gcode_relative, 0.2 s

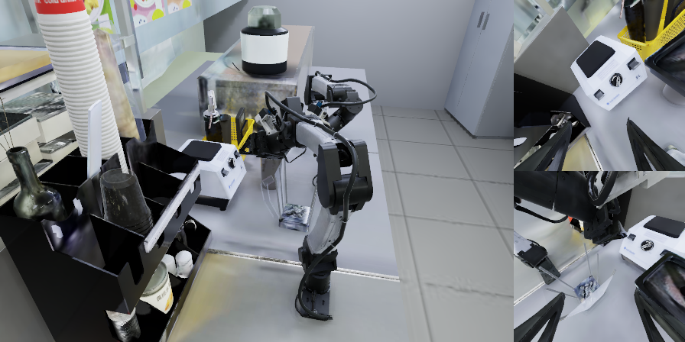R 75 -80 231, 63 66 -41, 71 -71 -6, 92. L 236 7 242, 79 -27 -55, -56 -69 -47, 70. Camera 21 929 777, 18 -83 -54, -98 -21 0

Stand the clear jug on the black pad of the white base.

T1 G91 G1 X0.1 Y1.7 Z-3.9 A3.2 B3.6 C-2.1 S91.8
T2 G91 G1 X-19.3 Y15.0 Z5.7 A2.6 B-1.8 C-2.9 S77.4
